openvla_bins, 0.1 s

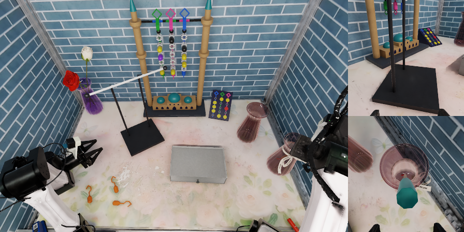R 427 111 597, 37 8 92, 83 41 -37, 50. L -349 135 839, 75 -51 41, 66 55 -51, 55. Camera 847, -3 -65 -76

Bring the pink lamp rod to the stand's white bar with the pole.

133 126 133 129 128 129 137 128 128 128 128 128 128 152
